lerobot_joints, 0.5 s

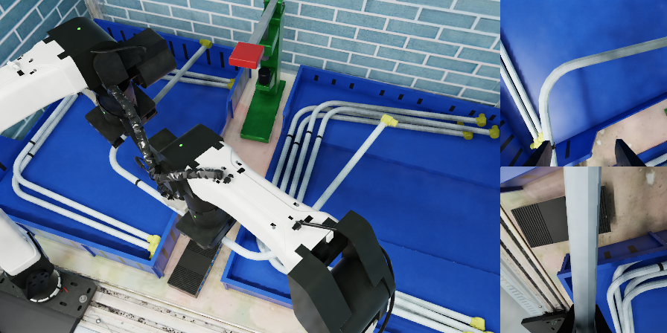R joints 61 106 94 -82 1 -10, 159 -20 148, -4 -7 -100, 95 -32 -2, 13. L joints -30 96 97 -89 -18 -95, 286 200 222, 18 24 -95, 91 -42 7, 51. Camera -63 -160 800, 50 17 -85, 29 -96 -1
{"right_j1.pos": 61.3, "right_j2.pos": 105.6, "right_j3.pos": 93.6, "right_j4.pos": -82.3, "right_j5.pos": 0.8, "right_j6.pos": -10.0, "right_grip.pos": 13, "left_j1.pos": -29.6, "left_j2.pos": 95.7, "left_j3.pos": 96.6, "left_j4.pos": -88.5, "left_j5.pos": -17.8, "left_j6.pos": -95.4, "left_grip.pos": 54}

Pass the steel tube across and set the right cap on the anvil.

{"right_j1.pos": 67.3, "right_j2.pos": 120.0, "right_j3.pos": 108.8, "right_j4.pos": -79.5, "right_j5.pos": 8.2, "right_j6.pos": 1.6, "right_grip.pos": 0, "left_j1.pos": -24.6, "left_j2.pos": 95.2, "left_j3.pos": 85.1, "left_j4.pos": -86.7, "left_j5.pos": -18.6, "left_j6.pos": -90.6, "left_grip.pos": 55}
